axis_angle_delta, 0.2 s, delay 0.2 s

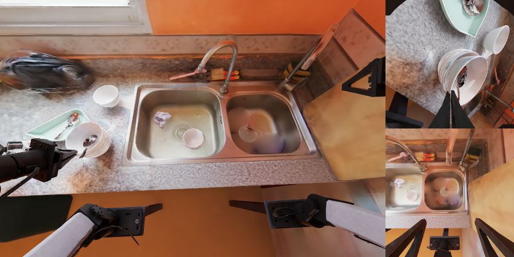R 273 -353 515, 50 0 -87, 0 -100 0, 92. L 203 425 304, 47 -17 -86, 81 -29 50, 3. Camera 62 56 748, 44 -4 -90, -4 -100 2

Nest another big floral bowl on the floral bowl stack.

right position: 0.0 0.0 0.0
left position: 0.4 0.4 -0.4; rotation: 0.60 -0.67 -0.44 2.3; gripper: 0.0
